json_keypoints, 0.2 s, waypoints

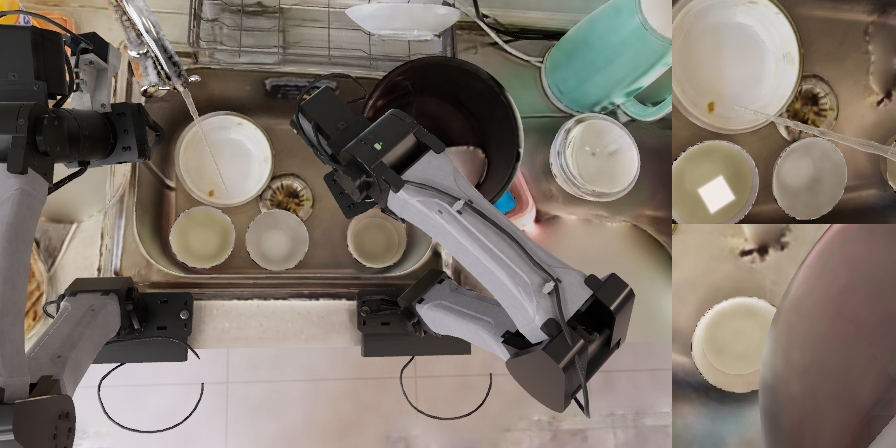R 183 -134 357, 22 -22 -95, 46 -84 30, 9. L 230 176 393, 33 -36 -87, 0 -93 38, 40. Camera -5 5 1049, 18 -12 -98, -2 -99 12
{"right": {"points": [157.3, -107.8, 471.6, 176.6, -121.6, 353.1, 190.1, -146.2, 361.8]}, "left": {"points": [190.7, 218.4, 497.8, 230.4, 147.8, 404.3, 230.2, 203.5, 381.5]}}

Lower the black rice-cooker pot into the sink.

{"right": {"points": [157.0, -83.0, 480.1, 188.7, -110.6, 367.3, 196.2, -127.3, 375.2]}, "left": {"points": [190.9, 218.4, 497.9, 230.5, 147.8, 404.3, 230.1, 203.6, 381.5]}}
